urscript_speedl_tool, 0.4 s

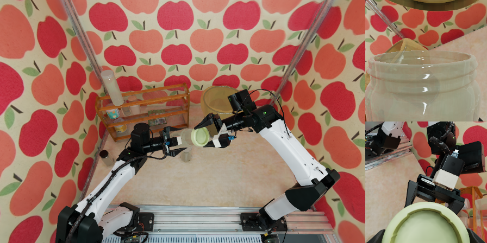R 74 500 355, -90 42 -16, -44 -75 50, 78. L -3 583 401, 92 17 35, 18 61 -77, 80. Camera 883, 0 76 65, 100 0 0

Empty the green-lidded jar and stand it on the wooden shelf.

speedl(in_tool([0.094, -0.036, -0.019, -0.02, 0.01, -0.12]), a=5) # right
rq_move(87) # right
speedl(in_tool([-0.030, -0.135, -0.008, 0.24, -0.22, 0.38]), a=5) # left
rq_move(90) # left
